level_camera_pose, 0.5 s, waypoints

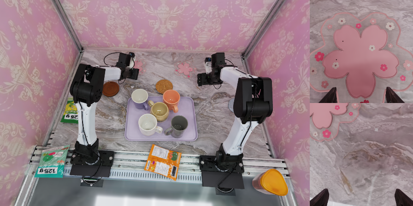R 295 777 587, -5 89 45, 99 -1 11, 85. L -144 817 687, 18 75 64, 96 1 -29, 64. Camera 841, 0 87 49, 100 0 0
R574694397495589545599499511085 L464704422518575564596501471064

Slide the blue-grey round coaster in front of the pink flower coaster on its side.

R588692380498596528600500508086 L465708423518575563596502472062
